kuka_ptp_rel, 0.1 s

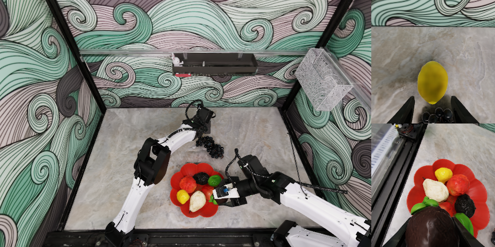R joints 37 63 38 -34 -36 -60, 146 -72 131, -1 72 -69, 95 21 21, 56. L joints -35 139 117 -25 -16 -26, 536 -28 89, 69 -16 -70, -12 -99 12, 54. Camera -119 59 883, 64 0 -76, 0 -100 0

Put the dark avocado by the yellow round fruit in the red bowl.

R: PTP_REL {A1 0.48, A2 0.54, A3 -1.03, A4 1.89, A5 0.29, A6 0.57}
R: GRIP(16.3)
L: PTP_REL {A1 0.13, A2 1.14, A3 1.06, A4 -0.02, A5 0.11, A6 0.05}
L: GRIP(90.2)
